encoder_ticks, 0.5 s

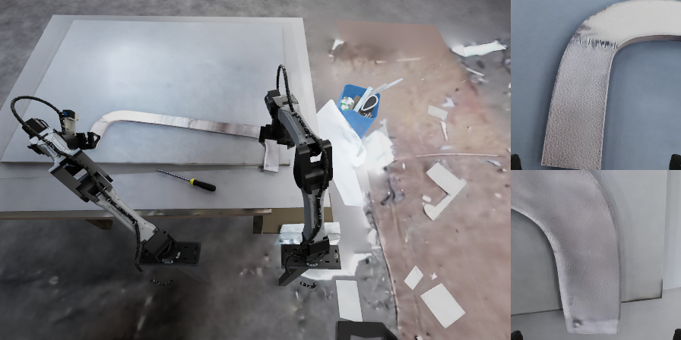R joints 17 124 112 -77 0 24, 406 -125 100, 2 0 -100, -13 -99 0, 93. L joints 52 138 120 -43 36 42, 429 636 87, 70 -5 -71, -2 -100 6, 93. Camera -181 -32 989, 47 -1 -88, 2 -100 2
2242,3458,3323,1173,2050,2325,93,2635,3620,3410,1559,2453,2528,93

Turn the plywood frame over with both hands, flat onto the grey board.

2248,3499,3356,1142,2041,2335,93,2651,3693,3514,1535,2522,2604,93
